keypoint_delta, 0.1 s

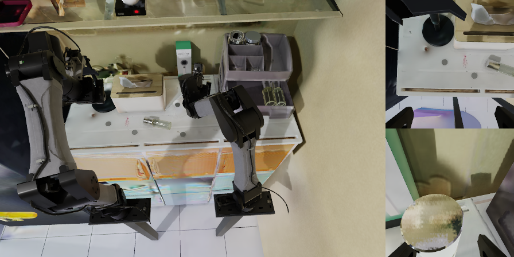R 31 727 685, 20 36 91, 98 -2 -21, 69. L -317 529 433, -1 89 45, 100 -3 8, 92. Camera 779, 0 85 52, 100 0 0

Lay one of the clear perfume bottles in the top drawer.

R498499501499497499489499506 L500500500
